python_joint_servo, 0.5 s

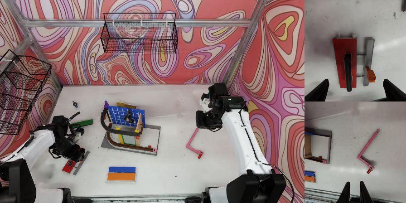R joints 1 80 81 -76 -9 4, 280 -275 220, 28 18 -94, -1 -98 -19, 13. L joints 6 80 47 -58 1 27, 212 321 60, 1 -2 -100, -34 -94 2, 86. Camera -120 -59 872, 64 -1 -77, -1 -100 0
right.servo_j([0.026, 1.389, 1.422, -1.327, -0.160, 0.074])
right.gripper.move(0.013)
left.servo_j([0.109, 1.389, 0.825, -1.005, 0.011, 0.474])
left.gripper.move(0.086)

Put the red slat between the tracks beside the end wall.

right.gripper.move(0.014)
left.servo_j([0.108, 1.410, 0.811, -0.979, -0.002, 0.472])
left.gripper.move(0.085)
